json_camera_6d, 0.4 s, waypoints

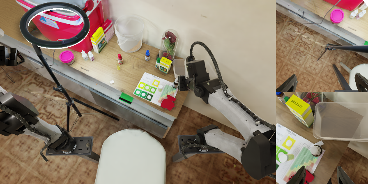R 224 -55 824, -6 -20 98, 100 -4 5, 51. L -497 -122 657, -1 0 100, 100 -3 1, 93. Camera 827, -1 -46 -89
{"right": {"position": [0.224, -0.055, 0.824], "rotation": [-0.032, -0.980, -0.199, 0.998, -0.043, 0.051], "gripper": 0.051}, "left": {"position": [-0.497, -0.122, 0.657], "rotation": [-0.026, -1.000, -0.004, 1.000, -0.026, 0.012], "gripper": 0.093}}

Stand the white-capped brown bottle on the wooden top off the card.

{"right": {"position": [0.209, -0.055, 0.842], "rotation": [-0.011, -0.965, -0.260, 0.998, -0.029, 0.062], "gripper": 0.048}, "left": {"position": [-0.497, -0.122, 0.657], "rotation": [-0.026, -1.000, -0.004, 1.000, -0.026, 0.011], "gripper": 0.093}}
